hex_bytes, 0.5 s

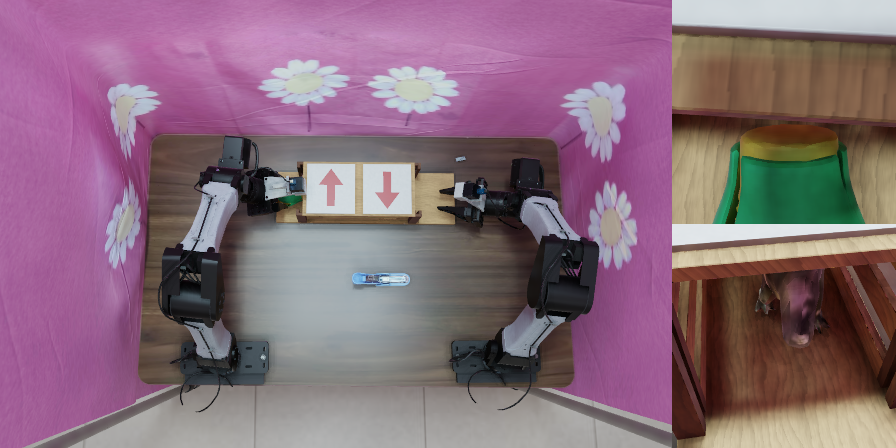R 250 1249 273, -92 37 15, 16 0 99, 36. L -124 1264 284, 53 85 6, 6 3 -100, 45. Camera 1314, 0 99 17, 100 0 0

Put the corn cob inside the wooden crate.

8008008008008008009DF7FA80584F804804807FFF
